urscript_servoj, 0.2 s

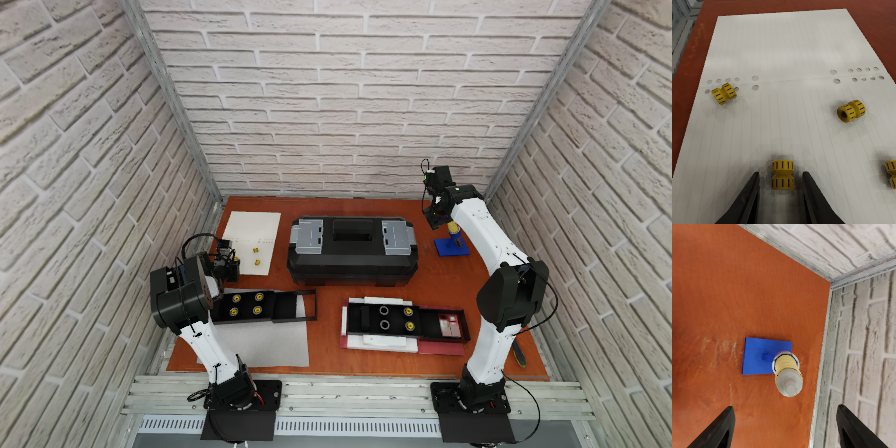R joints 12 111 109 -60 30 -14, 473 -291 222, 49 -40 -77, 17 -83 54, 67. L joints 27 111 41 32 27 20, 415 432 16, 82 -9 -57, -10 -99 0, 29. Camera -118 60 895, 63 0 -78, 1 -100 1
servoj([0.2108, 1.9364, 1.9003, -1.0511, 0.5203, -0.2417]) # right
rq_move(73) # right
servoj([0.4745, 1.9437, 0.7083, 0.5537, 0.4696, 0.3509]) # left
rq_move(175) # left

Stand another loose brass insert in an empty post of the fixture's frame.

rq_move(74) # right
servoj([0.4735, 1.9484, 0.7061, 0.5532, 0.4692, 0.3510]) # left
rq_move(174) # left
